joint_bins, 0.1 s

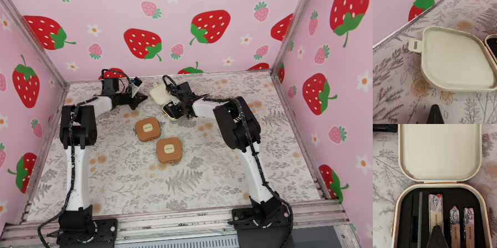R joints 28 132 91 -8 -4 -5, 509 -22 29, 55 37 -74, 56 -83 0, 0. L joints -6 150 110 -5 45 34, 597 127 23, 44 -75 -49, -86 -50 0, 0. Camera -136 -45 849, 56 -2 -83, -7 -100 -2

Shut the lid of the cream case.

128 128 128 128 128 128 0 128 129 128 128 129 128 0
